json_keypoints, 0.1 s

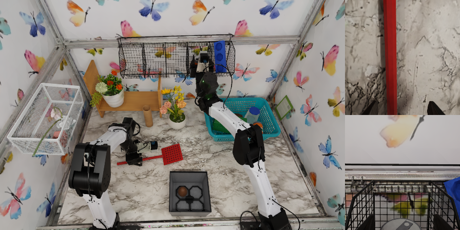R 654 -81 373, 94 -1 34, -2 -100 0, 60. L 315 222 38, -2 -25 -97, -99 -15 6, 54. Camera -132 63 886, 65 -1 -76, -2 -100 -1
{"right": {"points": [541.4, -79.3, 333.0, 655.0, -40.8, 373.3, 653.8, -121.2, 373.3]}, "left": {"points": [317.7, 251.5, 154.3, 278.8, 216.4, 40.2, 351.5, 227.5, 35.8]}}

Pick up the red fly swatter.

{"right": {"points": [542.0, -79.9, 333.2, 656.0, -40.7, 371.3, 655.3, -120.7, 371.8]}, "left": {"points": [318.9, 247.3, 136.0, 283.3, 213.3, 20.5, 356.2, 225.3, 18.2]}}
